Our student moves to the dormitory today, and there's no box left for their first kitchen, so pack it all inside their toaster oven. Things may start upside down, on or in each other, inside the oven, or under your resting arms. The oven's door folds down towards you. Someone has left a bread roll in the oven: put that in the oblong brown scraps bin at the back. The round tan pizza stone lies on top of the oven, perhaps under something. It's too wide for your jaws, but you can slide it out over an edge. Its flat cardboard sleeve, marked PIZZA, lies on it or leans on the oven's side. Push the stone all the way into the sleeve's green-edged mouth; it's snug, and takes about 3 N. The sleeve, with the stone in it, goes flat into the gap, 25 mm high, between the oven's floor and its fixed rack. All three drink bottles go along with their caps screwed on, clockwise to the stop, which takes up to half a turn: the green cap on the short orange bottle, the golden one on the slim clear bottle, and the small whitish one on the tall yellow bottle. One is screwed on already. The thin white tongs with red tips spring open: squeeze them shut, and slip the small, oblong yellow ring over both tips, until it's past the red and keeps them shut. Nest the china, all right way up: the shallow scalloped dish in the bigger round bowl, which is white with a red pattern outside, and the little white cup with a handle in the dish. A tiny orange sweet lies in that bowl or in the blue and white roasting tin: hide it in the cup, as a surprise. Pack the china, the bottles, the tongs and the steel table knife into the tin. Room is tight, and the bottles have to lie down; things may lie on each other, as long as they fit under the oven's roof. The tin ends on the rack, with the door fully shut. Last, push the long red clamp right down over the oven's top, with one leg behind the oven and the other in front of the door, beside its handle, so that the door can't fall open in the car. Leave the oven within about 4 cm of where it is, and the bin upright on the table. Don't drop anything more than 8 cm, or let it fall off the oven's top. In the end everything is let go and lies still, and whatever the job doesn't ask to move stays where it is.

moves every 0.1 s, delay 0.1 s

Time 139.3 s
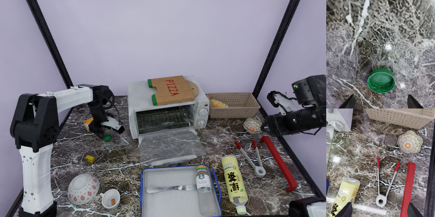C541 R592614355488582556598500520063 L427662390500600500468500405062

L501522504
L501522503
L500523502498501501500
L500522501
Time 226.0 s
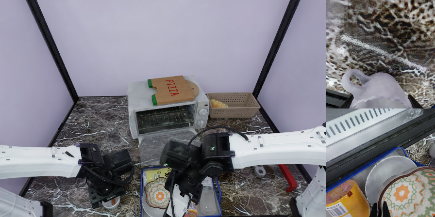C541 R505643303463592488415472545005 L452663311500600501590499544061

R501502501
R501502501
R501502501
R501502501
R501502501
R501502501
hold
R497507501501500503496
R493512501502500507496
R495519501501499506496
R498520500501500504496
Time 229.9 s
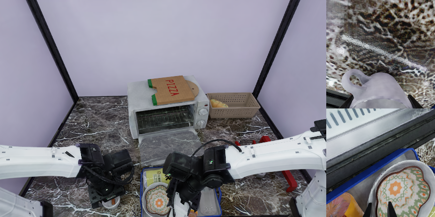C541 R505654303458590488416467544016 L452663311500600501590499544061

hold
R507492498500500498500
R513485496500500496500
R516474494500500497500 L495490497499500502490
R515463494 L489481495498500505490
R509453497501502502500 L492467496498500504490
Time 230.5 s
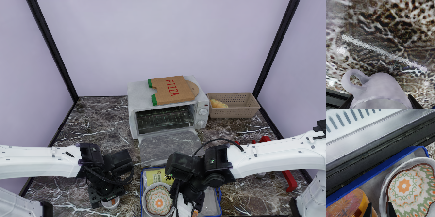C541 R510653301465593487414474544016 L451663310498600500590502544061

R506449500502504504500 L499455499500500500490
R512458507501511502500 L505454501
R521469513499517500500 L504459499
R531479522497526497500 L505467497
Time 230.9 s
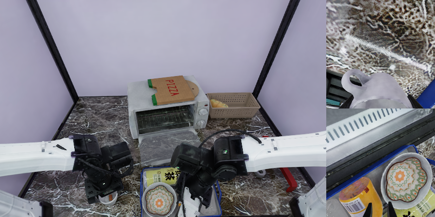C541 R514642301463592488416473548016 L452651311499600501590500544061

R538485528496532495500 L509470495499501502490
R547492532495539493540 L519468495
R552497532494542491540 L527468495500500503490
R555499532494545491540 L536467496500500502490
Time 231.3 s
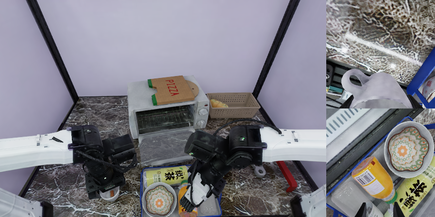C541 R525639310465594494434480573055 L458642310499600500591501541061

R555499532494546491521 L542467497501500501490
R554500531494546492515 L551474498501500499490
R554501530494546493500 L558481498502500498490
R552503530494546493500 L558498496
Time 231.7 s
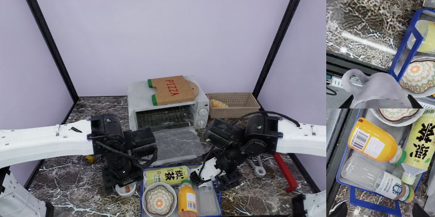C541 R540639321472596501470491595075 L475635310500600501592500539061

R551504530495546493500 L556511496502500499490
R548505530495545494500 L549518497
R548506530495545494500 L549519499503499497490
R547507530496545494500 L538517501503499496490
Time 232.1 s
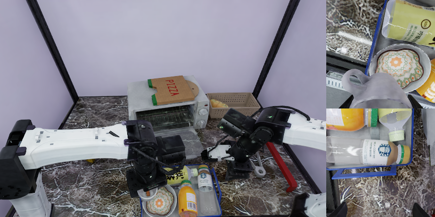C541 R554641331479598504514498599075 L489641308497600500593503537061

R545508530496545494500 L527515501503499496490
R544510529496544494500 L516508502503499497490
R544512528496545494500 L511501502503499497490
R545515527495545494500 L507499502503499498490
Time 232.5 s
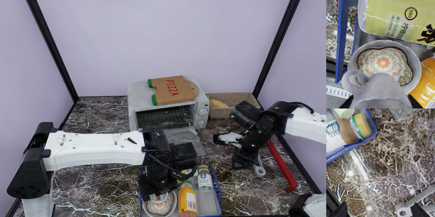C541 R567643341485599507555502584075 L495646308498600501593502537061

R545516526495545494500 L506498502502499498490
R545517526495544494500 L506498502502499498490
R544518525495544494500 L505498502502499498490
R544518524496544494500 L505498502502499498490
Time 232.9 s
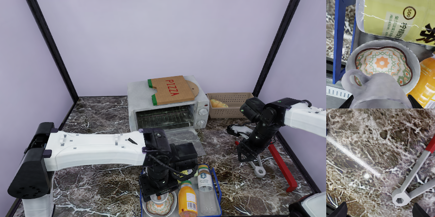C541 R581649348492600503585505552075 L495646308498600501593501537061

R543517524497544494500 L504498501
R538514522499539494500 L503498501
R533511521500534494500 L502498501
R521505517502523495500 L502498501
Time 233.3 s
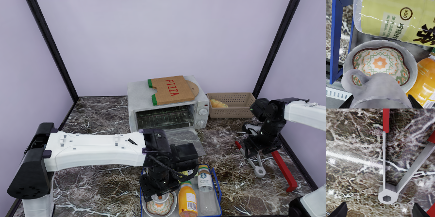C541 R593655352496600496599504515075 L496646309499600503593500537061

R512500515504514496500 L501498500
R506496514505507496500
R504495513505504497500
R504495513505503497500
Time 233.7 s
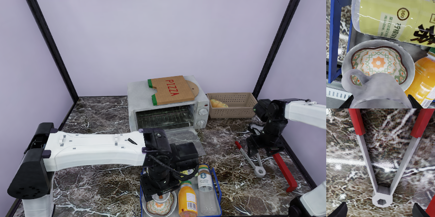C541 R595656353497600496600503505075 L496645309500600503593499538061

R504495513505503497500
R503495512505502497500
R502496509503501497500
R501499505
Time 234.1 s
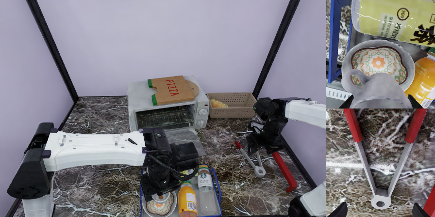C541 R596655356499600499600501503075 L496645309500600503593499538061

hold
hold
hold
hold
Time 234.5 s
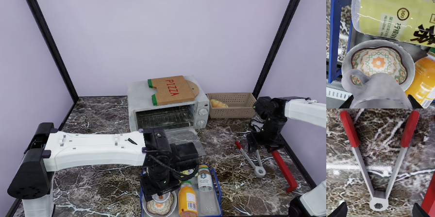C541 R596655357501600500600499502075 L496645309500600503593499538061

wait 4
R499509503504499501500 L502508500501500499490
R499519508507499501500 L505515500501499497490
R499527505506499501500 L503522500501499497490
R500530499504498501500 L499526500
R500526498503498500500 L498522500
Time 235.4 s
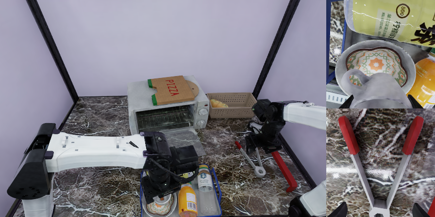C541 R596660358500600504600500502075 L496650308501600503593498538061

R500524498 L500516501501499499490
R500521497500498500500 L501512501
R500518497 L500510501
R501516496 L497512500
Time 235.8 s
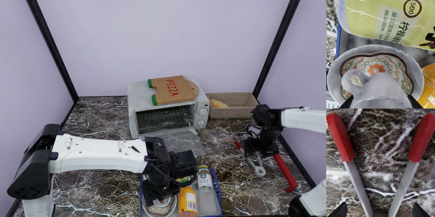C541 R596665358500600506600500503075 L497654308502600503592496538061

R501513495 L496510500
R501513493 L496510500
R501514491497498500500 L496510501500500501490
R501515490497498500500 L494512500
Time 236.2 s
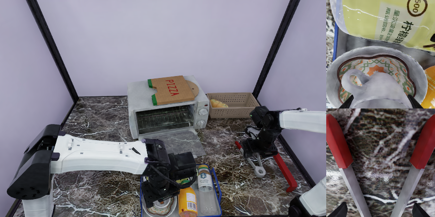C541 R596667359500600507600500503075 L497655308502600503592497538061

R501513490497498500500 L494510500
R501510491497498500500 L495508500
R501507492 L496506501
R501506493 L496505501
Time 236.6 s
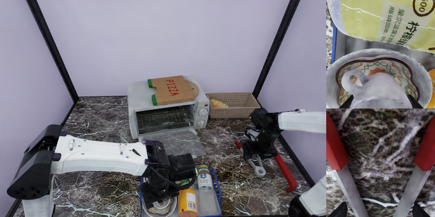C541 R596669358500600505600500503075 L496656308502600503592497538061

R501506493 L496505501500500502514
R501506493 L496505501500500502513
R501506493 L496505501500500502512
R501504494 L496505501
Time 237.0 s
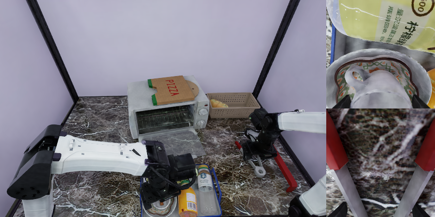C541 R596670357500600504600500504075 L496657308502600503592497538073

R500502497 L496504501
R501502497 L498503501
R501502497499501500460 L499502501
R501502497499501500460
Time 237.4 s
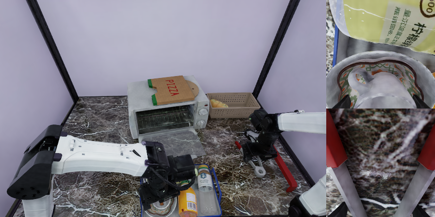C541 R596670357500600504600500505062 L496657308501600503592498538073

R501502497499501500460
R499499497499501501462
R499499496499501501468
R498499496499501502475
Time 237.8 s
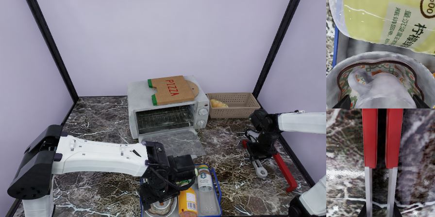C541 R597670357502600505600498505025 L495658308501600503592498538073

R498499496499501502476
R498499496499501502476
R498499496
R498499496
R498499496
R498499497
R498499497
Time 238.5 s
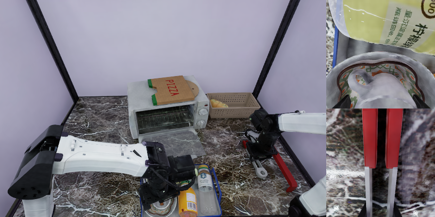C541 R597670357501600505600498505025 L495658308501600503592498538073

R498499498
R498499499
hold
hold
hold
